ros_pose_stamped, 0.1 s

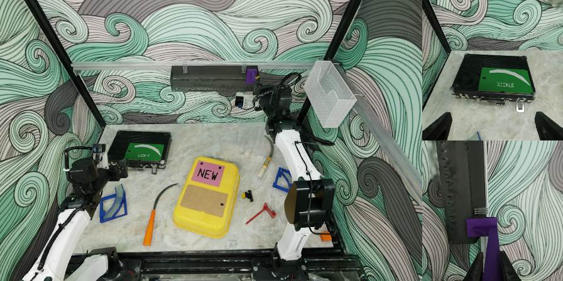R 565 -235 418, 97 26 -3, 3 -1 100, 16. L 338 324 228, 91 1 -42, 0 -100 -1, 91. Camera -126 -55 908, 64 0 -77, -1 -100 0
right_pose: {position: {x: 0.5646, y: -0.2351, z: 0.4178}, orientation: {x: 0.440, y: 0.566, z: 0.556, w: 0.421}}
right_gripper: {position: 0.0163}
left_pose: {position: {x: 0.3378, y: 0.3243, z: 0.2284}, orientation: {x: -0.843, y: 0.001, z: -0.537, w: 0.004}}
left_gripper: {position: 0.0910}

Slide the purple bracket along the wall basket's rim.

right_pose: {position: {x: 0.5634, y: -0.2350, z: 0.4221}, orientation: {x: 0.437, y: 0.564, z: 0.558, w: 0.424}}
right_gripper: {position: 0.0000}
left_pose: {position: {x: 0.3377, y: 0.3243, z: 0.2282}, orientation: {x: -0.843, y: 0.001, z: -0.537, w: 0.004}}
